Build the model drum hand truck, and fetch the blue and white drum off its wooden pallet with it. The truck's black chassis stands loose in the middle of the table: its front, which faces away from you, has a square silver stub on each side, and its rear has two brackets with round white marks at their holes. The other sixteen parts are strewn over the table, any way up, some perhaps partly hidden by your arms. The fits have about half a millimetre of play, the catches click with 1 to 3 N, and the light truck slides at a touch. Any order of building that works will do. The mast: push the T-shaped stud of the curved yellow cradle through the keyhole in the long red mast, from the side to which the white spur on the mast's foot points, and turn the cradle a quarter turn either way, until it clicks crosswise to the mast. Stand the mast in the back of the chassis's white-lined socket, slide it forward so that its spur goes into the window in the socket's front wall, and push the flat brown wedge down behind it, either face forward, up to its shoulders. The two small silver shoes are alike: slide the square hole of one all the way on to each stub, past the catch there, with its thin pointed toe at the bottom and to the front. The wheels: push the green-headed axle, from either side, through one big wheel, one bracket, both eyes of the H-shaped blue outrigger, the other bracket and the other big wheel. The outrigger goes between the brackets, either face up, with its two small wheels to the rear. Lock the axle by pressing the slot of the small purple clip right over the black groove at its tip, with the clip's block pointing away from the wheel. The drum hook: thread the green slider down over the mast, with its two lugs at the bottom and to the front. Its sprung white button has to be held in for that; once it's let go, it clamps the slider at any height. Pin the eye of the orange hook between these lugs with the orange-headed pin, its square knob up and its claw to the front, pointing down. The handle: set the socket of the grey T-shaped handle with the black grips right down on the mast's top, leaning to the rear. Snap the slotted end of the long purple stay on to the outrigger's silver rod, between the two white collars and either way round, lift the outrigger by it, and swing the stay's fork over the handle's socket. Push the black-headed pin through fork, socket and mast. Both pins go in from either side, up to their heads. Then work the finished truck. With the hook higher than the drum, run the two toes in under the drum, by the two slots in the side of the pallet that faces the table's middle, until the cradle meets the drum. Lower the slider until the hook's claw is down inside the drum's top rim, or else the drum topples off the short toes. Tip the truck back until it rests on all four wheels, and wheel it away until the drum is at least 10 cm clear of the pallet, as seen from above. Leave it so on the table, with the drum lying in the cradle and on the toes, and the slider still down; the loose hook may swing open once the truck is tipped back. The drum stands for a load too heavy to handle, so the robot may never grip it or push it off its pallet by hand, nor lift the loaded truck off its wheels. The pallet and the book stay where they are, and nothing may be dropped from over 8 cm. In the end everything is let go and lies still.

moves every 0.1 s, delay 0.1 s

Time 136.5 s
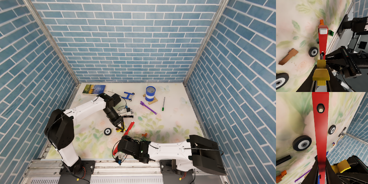C550 R474678299454566559431432523016 L471669312550572452550430448020

L501495501
L501495501
L501495501
L501497501
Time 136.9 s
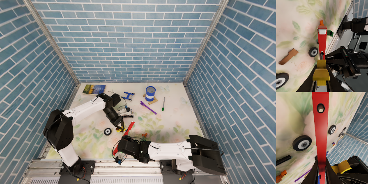C550 R474678299454566559431432523016 L472668312551572454550431447020

hold
hold
hold
hold
